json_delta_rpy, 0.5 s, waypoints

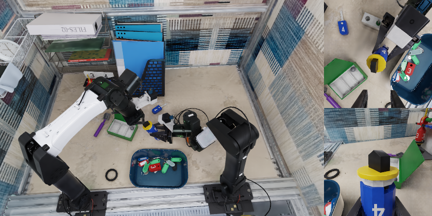R 264 -1 101, 15 98 -15, 99 -16 -6, 40. L 254 48 227, 12 -35 -93, -88 -47 6, 32. Camera -148 -19 889, 56 -3 -83, -6 -100 0

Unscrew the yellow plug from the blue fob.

{"right": {"position": {"x": -9.7, "y": 25.3, "z": 35.0}, "rotation": {"roll": 6.8, "pitch": -11.1, "yaw": 8.2}, "grip": 0.00}, "left": {"position": {"x": -6.9, "y": 9.2, "z": -5.3}, "rotation": {"roll": 3.4, "pitch": 1.1, "yaw": 0.7}}}
